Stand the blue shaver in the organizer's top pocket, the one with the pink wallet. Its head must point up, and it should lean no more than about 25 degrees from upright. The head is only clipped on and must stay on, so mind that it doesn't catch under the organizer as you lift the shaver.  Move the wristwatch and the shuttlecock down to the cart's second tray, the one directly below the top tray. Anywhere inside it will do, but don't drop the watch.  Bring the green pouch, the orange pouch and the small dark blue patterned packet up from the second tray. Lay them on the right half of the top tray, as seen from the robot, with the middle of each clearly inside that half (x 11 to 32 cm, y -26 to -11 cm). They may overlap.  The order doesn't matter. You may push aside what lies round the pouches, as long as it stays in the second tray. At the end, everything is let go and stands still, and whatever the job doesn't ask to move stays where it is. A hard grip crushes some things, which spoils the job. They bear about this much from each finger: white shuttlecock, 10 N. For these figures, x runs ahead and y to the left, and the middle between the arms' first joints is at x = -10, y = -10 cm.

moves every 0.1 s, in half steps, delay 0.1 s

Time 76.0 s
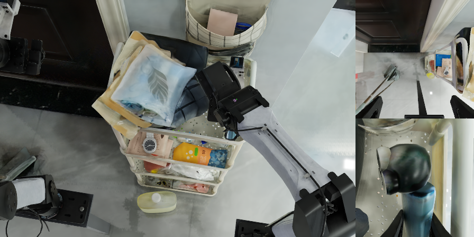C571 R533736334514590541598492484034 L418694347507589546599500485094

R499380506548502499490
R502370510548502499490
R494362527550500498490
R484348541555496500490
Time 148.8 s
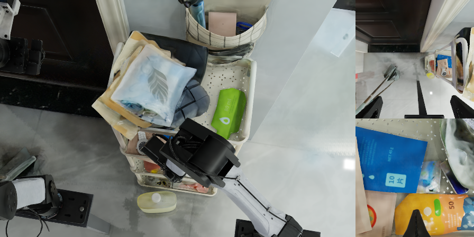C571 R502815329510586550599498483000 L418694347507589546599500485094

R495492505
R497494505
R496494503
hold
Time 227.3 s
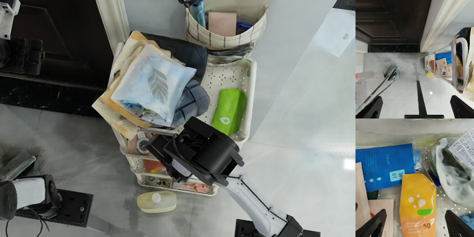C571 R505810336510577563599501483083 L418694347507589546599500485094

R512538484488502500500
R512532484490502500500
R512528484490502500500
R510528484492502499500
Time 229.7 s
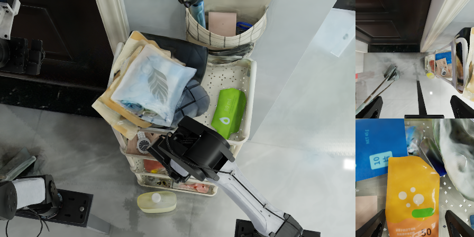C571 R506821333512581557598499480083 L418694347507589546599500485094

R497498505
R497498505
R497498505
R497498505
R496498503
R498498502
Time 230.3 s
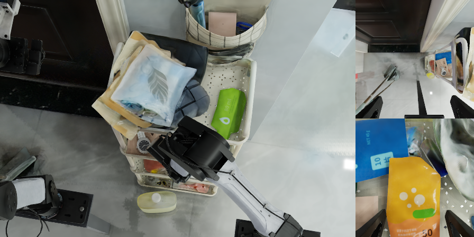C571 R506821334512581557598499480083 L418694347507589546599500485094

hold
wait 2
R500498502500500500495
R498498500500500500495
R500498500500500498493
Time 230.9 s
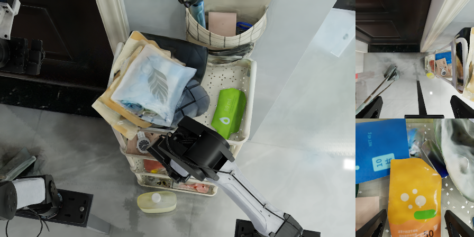C571 R506821334511581558598500480080 L418694347507589546599500485094

R502500498498500498493
R504500497498500498493
R504500497498500498493
R504500497498500498493
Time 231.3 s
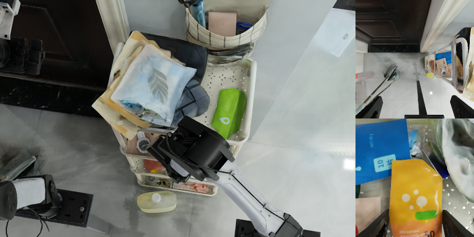C571 R505821334511580558598501480071 L418694347507589546599500485094

R502500498498500498493
R502500498498500498493
R502500500500500498493
R500498500500500500495
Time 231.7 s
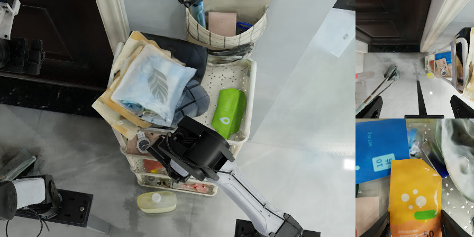C571 R506821334512581558598500480065 L418694347507589546599500485094

R500498500500500500495
R498488502500500500506
R497478507
R497464507504498499500
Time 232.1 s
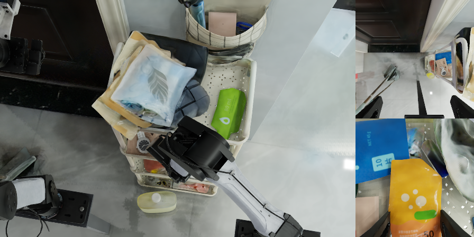C571 R506821334512581557598499480065 L418694347507589546599500485094

R495448509506498501500
R495434509510496500500
R495428507514494500500
R496430503518494497500
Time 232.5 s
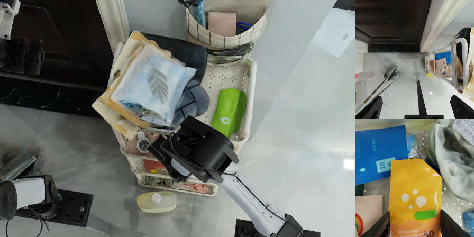C571 R506816334512581558598499481065 L418694347507589546599500485094

R498432500520494497500
R490448504516496500500
R487462508514496502500
R486474512510498502500
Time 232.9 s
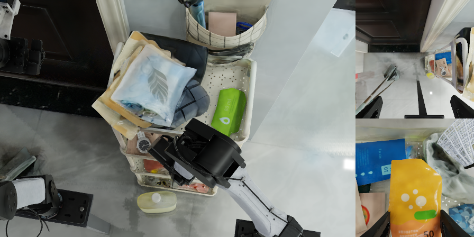C571 R508809332513578562598498482065 L418694347507589546599500485094

R489478510510498502500
R489480510508498501500
R489480510508498501500
R489482508507498503500
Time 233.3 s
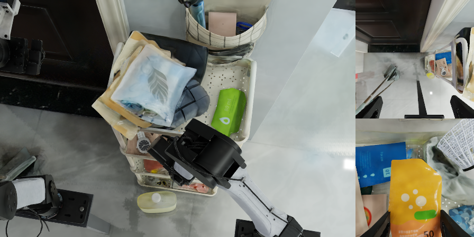C571 R508808333513576563598498482065 L418694347507589546599500485094

R489486506507498503500
R494492503
hold
hold
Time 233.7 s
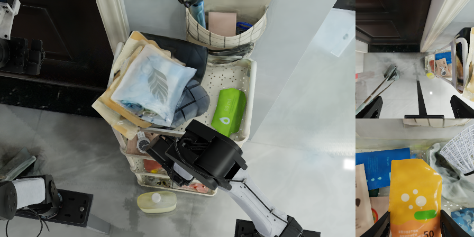C571 R506806334511575566599500483065 L418694347507589546599500485094

hold
hold
R505490477502498500500
R507478454506498499500
R508468432508498499500
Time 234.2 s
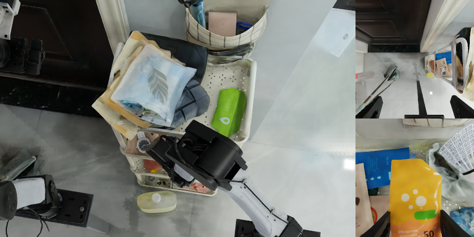C571 R507805332512574566599499484065 L418694347507589546599500485094

R503460429510500500500
R502466447509502503500
R511470444505504503500
R518474434498504500500
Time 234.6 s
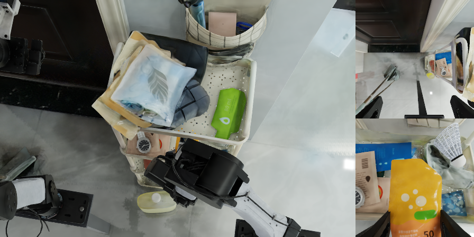C571 R506799321508571570599499489065 L418694347507589546599500485094

R522472420494502499500
R517482441494504499500
R521482442492504499500
R528484435487504496500
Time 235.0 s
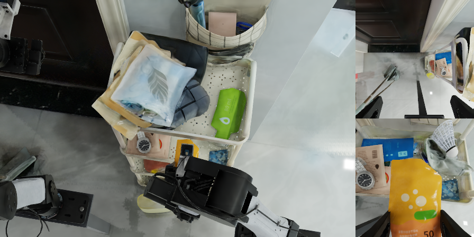C571 R506794311504572569600502492065 L418694347507589546599500485094

R532478418485502494500
R524484432485500496500
R531464426483502495500
R541444415479502493500
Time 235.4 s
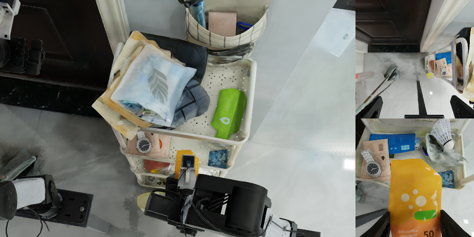C571 R506788301501574567600504494065 L418694347507589546599500485094

R549408424478500491500
R554392441480500491500
R569388465481504483500
R575388476484504476500
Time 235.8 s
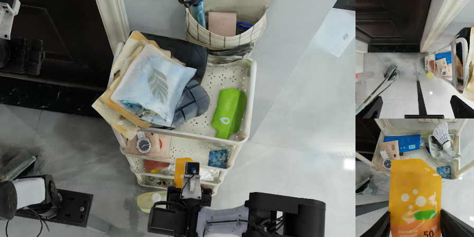C571 R506770292493577564599511497065 L418694347507589546599500485094

R570384481484502474500
R565378486484500476500
R567376486484500476500
R569374487484498474500
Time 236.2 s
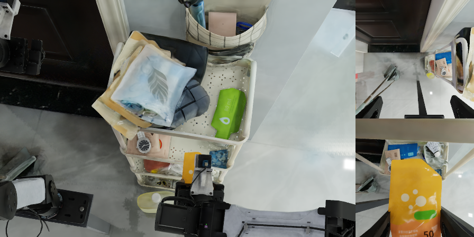C571 R511748291493578562599512497065 L418694347507589546599500485094

R569374491484496472500
R568376493484496472500
R570388517481490467500
R571400538478486461500
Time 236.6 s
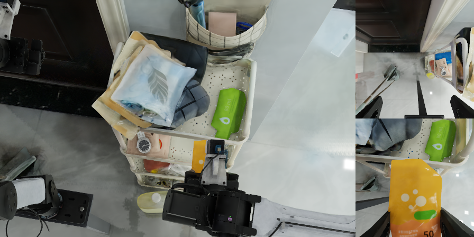C571 R516725292494580560599510497065 L418694347507589546599500485094

R566438557475480455500
R552470561473472456500
R536498559471466456500
R522506563469464460500
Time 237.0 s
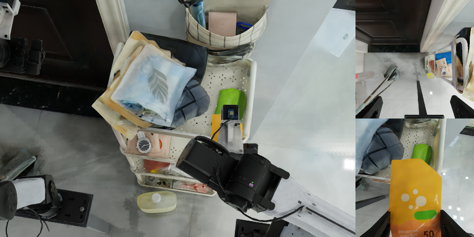C571 R526713304506583555600493498065 L418694347507589546599500485094

R513504569472464466500
R509504573473466470500
R506512576476468473500
R504516578478470477500
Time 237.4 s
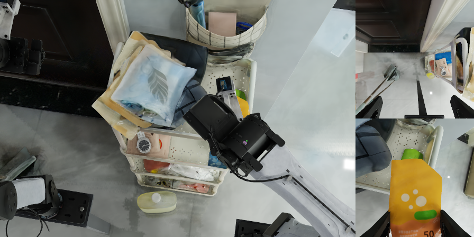C571 R531714316517587546596475511065 L418694347507589546599500485094

R501518571481474483500
R494528554484480490500
R490534538489484496500
R486538528492490499500
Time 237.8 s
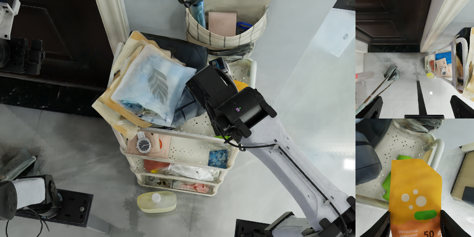C571 R533717326523588542591465523065 L418694347507589546599500485094

R489540522492494501500
R490544516490496502500
R492540511492498503500
R491538509492500503500
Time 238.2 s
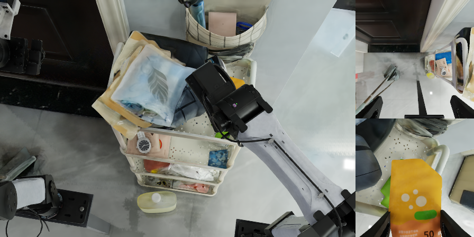C571 R533720329523588542590464526065 L418694347507589546599500485094

R491536509493500505500
R491534509493500505500
R493536507490500504500
R493532505490500504500
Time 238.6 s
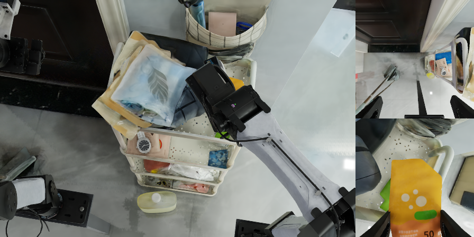C571 R533723330522587543590464526065 L418694347507589546599500485094

R492526503490500504500
R494522501490502504500
R494520501490502504500
R494520499490502504500
